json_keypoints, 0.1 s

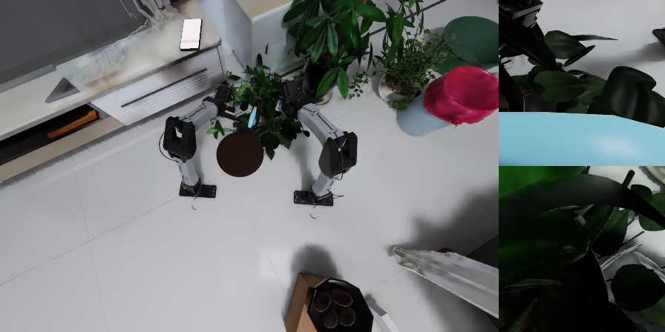R 452 -126 141, 58 9 -81, -19 -95 -24, 58. L 347 28 153, -16 -93 -34, -99 17 2, 91. Camera -76 -12 882, 26 6 -97, 7 -100 -4
{"right": {"points": [382.4, -136.2, 238.0, 459.8, -88.9, 150.3, 444.9, -163.1, 131.7]}, "left": {"points": [367.1, 139.2, 193.7, 292.6, 37.1, 154.8, 402.2, 18.6, 152.2]}}

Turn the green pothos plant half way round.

{"right": {"points": [365.6, -115.3, 253.1, 453.7, -88.5, 168.0, 423.3, -151.7, 147.9]}, "left": {"points": [367.2, 139.4, 193.7, 292.1, 37.3, 154.9, 402.8, 18.7, 152.2]}}
